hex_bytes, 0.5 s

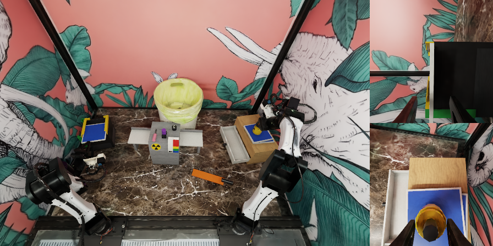R 422 679 559, -11 82 56, 98 1 19, 42. L -475 766 464, 13 1 99, 1 100 -2, 43. Camera 904, 2 77 63, 100 -3 0

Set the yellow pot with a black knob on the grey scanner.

8008008008008008008E57FB8018008008008008DD
